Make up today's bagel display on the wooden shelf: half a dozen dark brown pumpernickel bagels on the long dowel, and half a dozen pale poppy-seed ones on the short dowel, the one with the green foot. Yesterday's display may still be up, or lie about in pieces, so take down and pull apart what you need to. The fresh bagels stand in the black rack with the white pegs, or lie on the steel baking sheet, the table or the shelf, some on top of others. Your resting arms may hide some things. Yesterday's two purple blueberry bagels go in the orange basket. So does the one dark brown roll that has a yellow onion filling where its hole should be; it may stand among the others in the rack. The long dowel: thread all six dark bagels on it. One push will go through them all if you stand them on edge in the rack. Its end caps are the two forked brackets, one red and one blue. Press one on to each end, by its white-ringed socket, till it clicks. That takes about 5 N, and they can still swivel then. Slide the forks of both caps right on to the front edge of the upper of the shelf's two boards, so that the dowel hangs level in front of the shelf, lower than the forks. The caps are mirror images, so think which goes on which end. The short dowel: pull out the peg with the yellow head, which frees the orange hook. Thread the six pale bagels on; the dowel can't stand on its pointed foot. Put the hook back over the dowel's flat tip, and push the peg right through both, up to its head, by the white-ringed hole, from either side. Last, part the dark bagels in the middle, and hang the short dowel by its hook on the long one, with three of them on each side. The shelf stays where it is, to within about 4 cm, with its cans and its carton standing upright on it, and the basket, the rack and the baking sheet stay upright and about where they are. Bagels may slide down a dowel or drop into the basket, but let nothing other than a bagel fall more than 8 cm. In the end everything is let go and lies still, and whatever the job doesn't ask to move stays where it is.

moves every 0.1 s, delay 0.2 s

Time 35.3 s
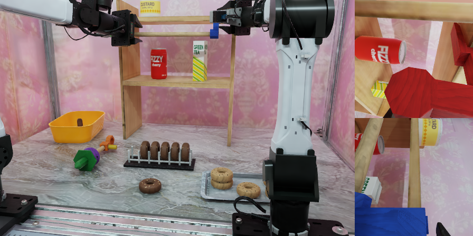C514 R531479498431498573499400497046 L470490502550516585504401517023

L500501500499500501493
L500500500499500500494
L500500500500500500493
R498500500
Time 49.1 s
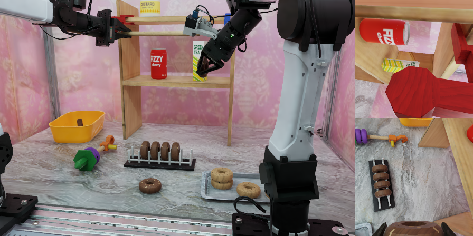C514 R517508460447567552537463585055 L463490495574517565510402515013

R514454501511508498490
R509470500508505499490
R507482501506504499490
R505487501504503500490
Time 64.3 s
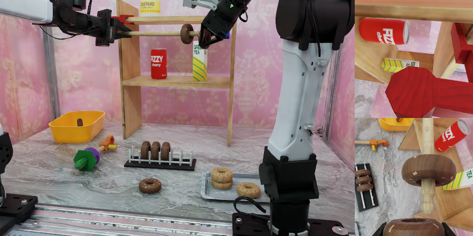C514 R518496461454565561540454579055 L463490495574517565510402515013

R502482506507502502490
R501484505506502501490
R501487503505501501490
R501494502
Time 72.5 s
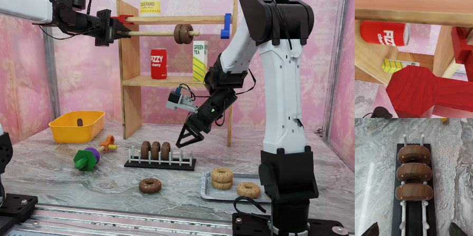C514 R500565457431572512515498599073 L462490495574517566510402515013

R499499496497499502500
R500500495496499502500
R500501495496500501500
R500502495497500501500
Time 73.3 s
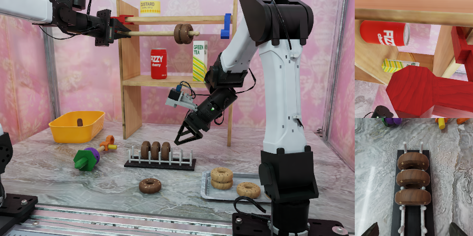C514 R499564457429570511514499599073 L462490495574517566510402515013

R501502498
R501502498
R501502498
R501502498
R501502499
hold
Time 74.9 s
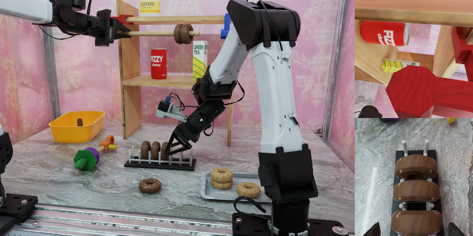C514 R491574457430571509515503599070 L462490495574517566510402515013

R497502505503501498500
R498502504502501498500
R498502503
R499502502
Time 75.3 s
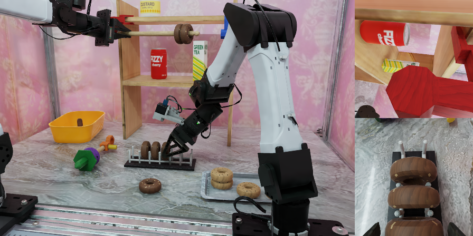C514 R490575458430571510516502599070 L462490495574517566510402515013

R499502502
R500501501
hold
hold
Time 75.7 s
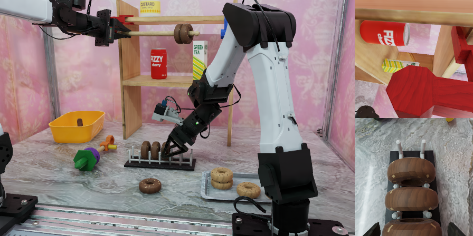C514 R490575458431572511516501599070 L462490495574517566510402515013

hold
R500499500500500500473
R500499500500500500473
R500499500500500500486
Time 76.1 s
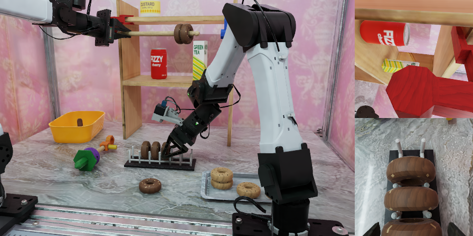C514 R490575458431572511516501599057 L462490495574517566510402515013

R500499500500500500489
R500499500500500500489
R500499501500500500489
R501489498499500500490
R502478495497500499490
R502463496499500499490
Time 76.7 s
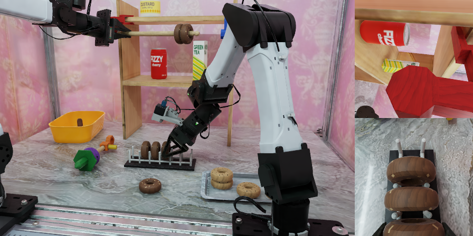C514 R490576458432572511516501599055 L462490495574517566510402515013

R502448499502499500490
R510439497510499500490
R518438493515499499490
R533440485524500495490
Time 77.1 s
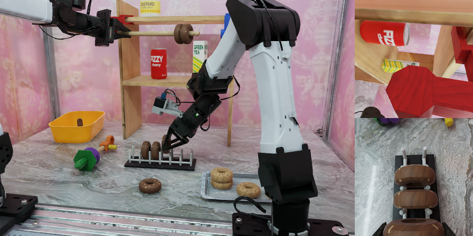C514 R490565458432573511516501599055 L462490495574517566510402515013

R546444481531501492490
R550442487537504489490
R546435498542505487490
R540430506543506486490
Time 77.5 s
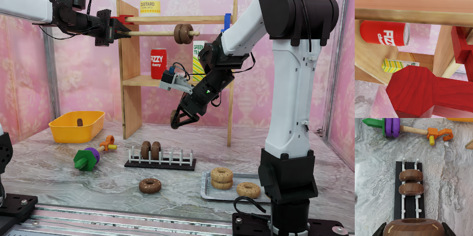C514 R501546452436570532518473595055 L462490495574517566510402515013

R539429508543508486490
R540429505541510486490
R541428501541512486490
R541422502542515487490
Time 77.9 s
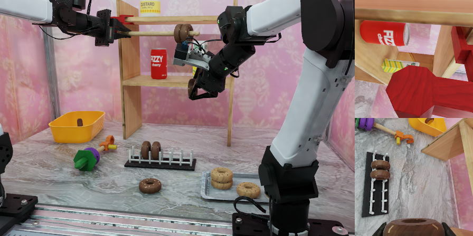C514 R512523452446556563518435574055 L462490495574517566510402515013

R541418505543517487490
R532427519537517489490
R524435532532517491490
R506451534523512494490
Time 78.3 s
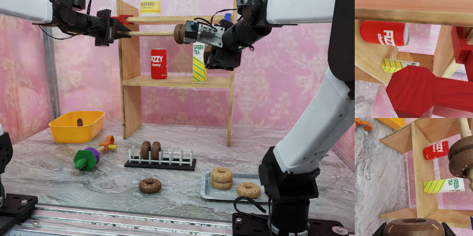C514 R522502451460532586516411542055 L462490495574517566510402515013

R492462530517508497490
R485469519513504499490
R487469511512503500490
R497467507512504501490
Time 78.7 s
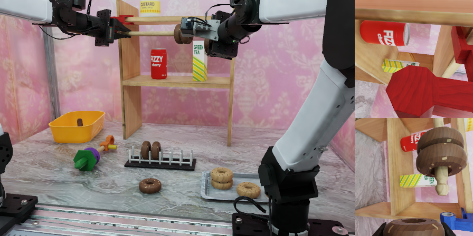C514 R519499461467527590513406533055 L462490495574517566510402515013

R502469505511504501490
R505472503510504501490
R504473502509503501490
R503474502509502502490
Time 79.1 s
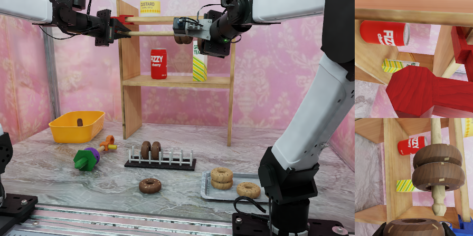C514 R518497463469525592512405530055 L462490495574517566510402515013

R503474502509502502490
R503478501508501501490
R503485500505501501490
R502491499
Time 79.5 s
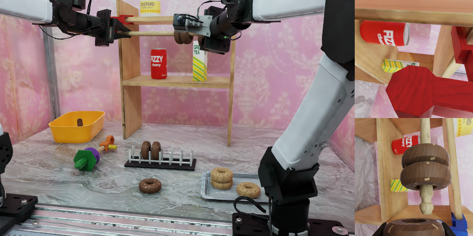C514 R518493463470520593514404525055 L462490495574517566510402515013

R502496499
R502498499
R501499499
hold
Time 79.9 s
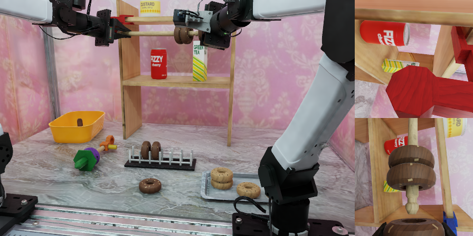C514 R518491464470518594514404523055 L462490495574517566510402515013

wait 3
R497502500
R494503500
R492503502
R490503504
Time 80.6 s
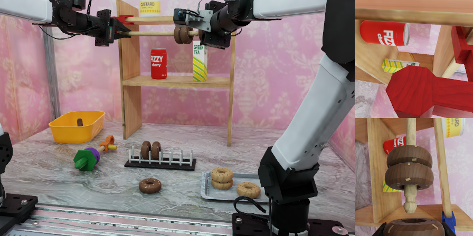C514 R518490463470517594514404522055 L462490495574517566510402515013

R486503509
R482503513
R478503515
R475501515
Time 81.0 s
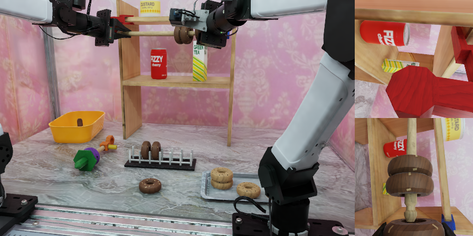C514 R515491465471518594513403523055 L462490495574517566510402515013

R474498514
R476499514
R475499514
R475499515
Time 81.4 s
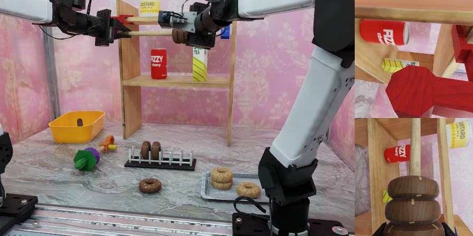C514 R507491469471519594512403523055 L463490495574517565510402515013

R475499515501500503490
R475499515501500503490
R475499514501500503490
R475499514500500503490
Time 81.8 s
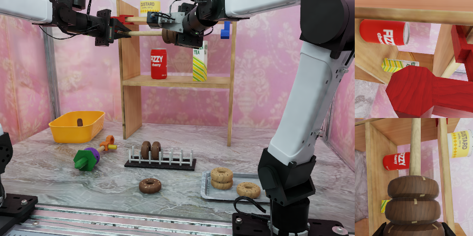C514 R500491473471519594511403523055 L463490495574517565510402515013

R474500514500500503490
R474500515500500503490
R474500514500500503490
R473500514500500503490
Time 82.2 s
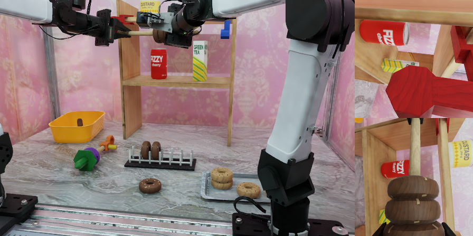C514 R493490477471519594511403523055 L463490495574517565509402515013

R473500514500500503490
R473500514500500503490
R480500509500500503490
R482501508500500503490
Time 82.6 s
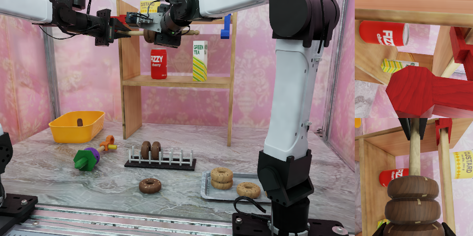C514 R486490481471519594512403523055 L462490496574517566509402515013

R484501508500500503490
R482500509501499503490
R484500507501499503490
R486500505 L501502500
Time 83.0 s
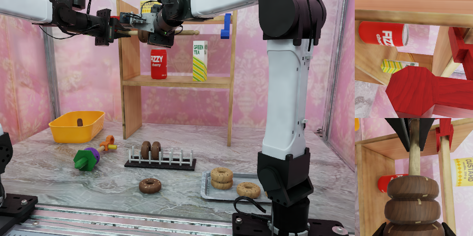C514 R482490484471519594512403523055 L462490496573516566509401514013

R486500506 L501502500
R485500506
R484500506500499503490
R485500506
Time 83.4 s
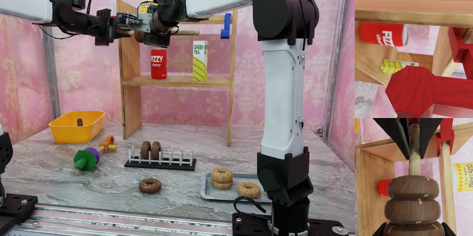C514 R480490485471518594512403522055 L462490496573516566509401514013

R488500504
R491501503
R493501502
R493501502 L500502500
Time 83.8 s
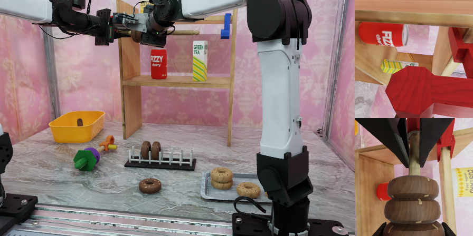C514 R478490486471518594512403522055 L462490496573516566509401514013

R493501501 L500502500
R493501501
R493501501
R494500501
R496500500
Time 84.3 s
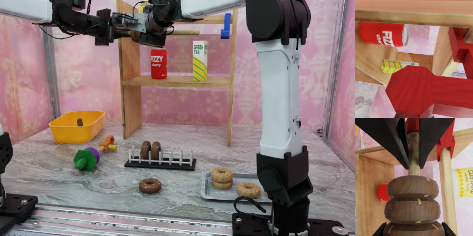C514 R477490486471518594513404523055 L462490496573517566509402515013

R498499500
hold
hold
R499500500501500500520
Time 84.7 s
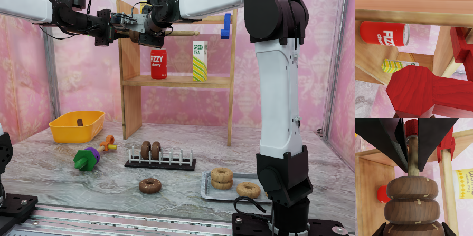C514 R477490487471518594514404523055 L462490496573517566510402515013

R499499500501500500520
R500501500500500500514
R502506501
R503507501498501498500
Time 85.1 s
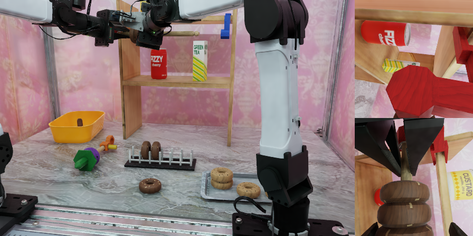C514 R476488486470515594516403520073 L462491495574518565510402515013

R503507501498501498500
R507506490498501498500
R511504479497501497500
R513506466496500498500
R513502455496499499500
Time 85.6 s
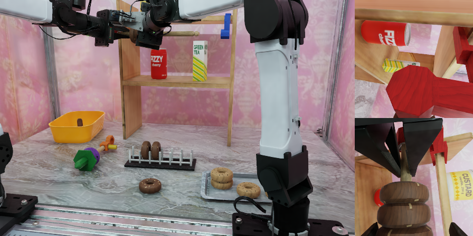C514 R476490485470516594515403522073 L462491495574518565510402516013

R503518454490496500500
R493537458484493499500
R484562466477490497500
R480580469472487495500
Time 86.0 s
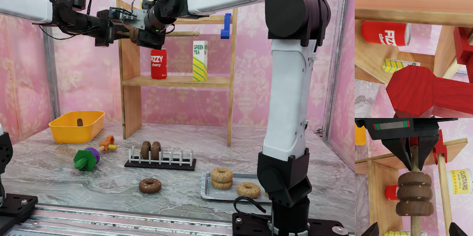C514 R476490472465520592515405527073 L462491495574518565510402516013

R485588475469486495500
R490590480468486496500
R499594487465487498500
R509595491463488499500
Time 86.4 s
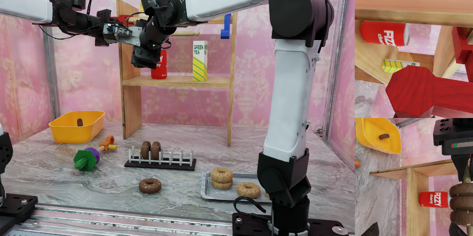C514 R470510465454542578508414551073 L462490496574517566510402515013

R518591491461490502500
R521587487460490505500
R524583479457491510500
R527579474454492514500
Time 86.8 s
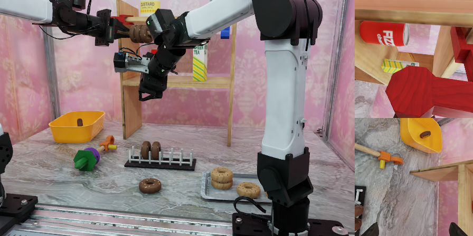C514 R476535467449564557505436577073 L462490496574517566510402515013

R529570469454494517500
R529559466455496519500
R524545466462498518500
R520534469468500516500
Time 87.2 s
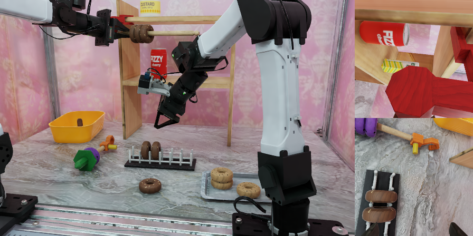C514 R488556465439574529511471595074 L462490496574517566510402515013

R509521472478499511500
R502513476484498507500
R498508478489497504500
R499509480490498503500
